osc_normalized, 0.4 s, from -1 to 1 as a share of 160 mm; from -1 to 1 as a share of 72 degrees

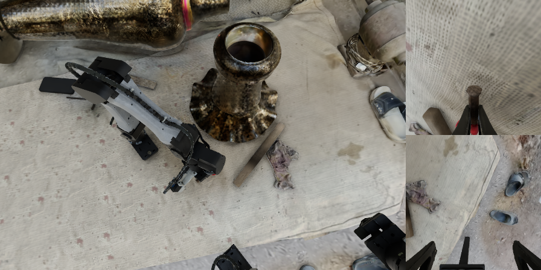R 282 -360 306, 44 -1 -90, 1 -100 1, 92. L 102 32 39, 4 -28 -96, -3 96 -28, 11. Camera 2 -93 841, 23 28 -93, 78 -62 0

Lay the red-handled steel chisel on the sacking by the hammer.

[0.000, 0.000, 0.000, 0.000, 0.000, 0.000, -1.00, -0.017, 0.082, -0.175, 0.054, 0.015, 0.000, 1.00]
